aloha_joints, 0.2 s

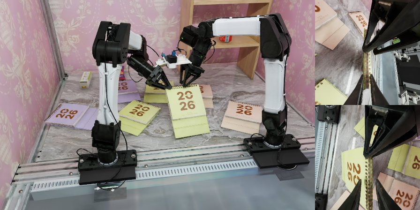R joints 40 103 90 -65 -24 -56, 253 -15 167, -11 43 -90, 99 14 -5, 32. L joints -22 110 82 -72 58 46, 248 54 153, -40 -74 -54, -72 -11 69, 15. Camera -635 224 657, 83 -12 -55, -14 -99 0
[-0.383, 1.914, 1.423, -1.255, 1.011, 0.807, 0.16, 0.694, 1.801, 1.576, -1.141, -0.418, -0.983, 0.34]

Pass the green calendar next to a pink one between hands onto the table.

[-0.382, 1.912, 1.418, -1.256, 1.035, 0.805, 0.00, 0.694, 1.801, 1.576, -1.141, -0.418, -0.983, 0.33]
